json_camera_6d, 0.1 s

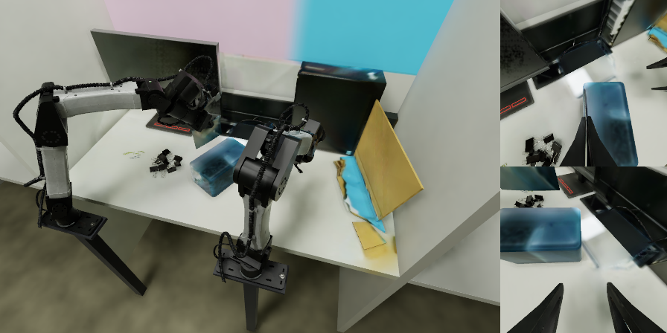R 64 -39 917, -53 0 85, 72 -54 44, 59. L -138 -146 899, 48 16 86, 70 52 -49, 2. Camera 767, 0 -67 -74
{"right": {"position": [0.064, -0.039, 0.917], "rotation": [-0.459, -0.843, -0.280, 0.717, -0.537, 0.444], "gripper": 0.059}, "left": {"position": [-0.138, -0.146, 0.899], "rotation": [0.527, -0.838, -0.137, 0.702, 0.521, -0.486], "gripper": 0.002}}

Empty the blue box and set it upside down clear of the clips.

{"right": {"position": [0.062, -0.032, 0.914], "rotation": [-0.450, -0.858, -0.249, 0.711, -0.513, 0.481], "gripper": 0.060}, "left": {"position": [-0.135, -0.144, 0.900], "rotation": [0.494, -0.861, -0.122, 0.700, 0.476, -0.532], "gripper": 0.000}}
